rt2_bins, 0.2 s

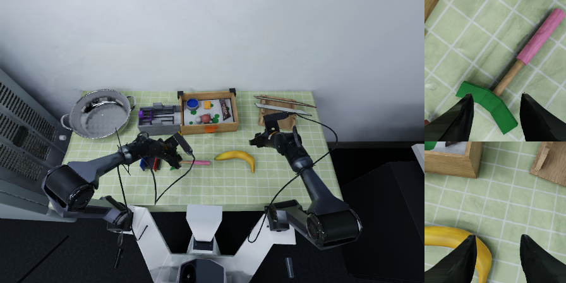R 277 -243 169, 52 11 -85, 22 -98 1, 35. L 231 100 88, 25 -30 -92, -81 -59 -2, 39. Camera -142 -29 938, 46 -2 -89, 0 -100 2

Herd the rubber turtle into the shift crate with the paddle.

0 128 128 128 128 128 128 165 128 114 124 130 130 99 155
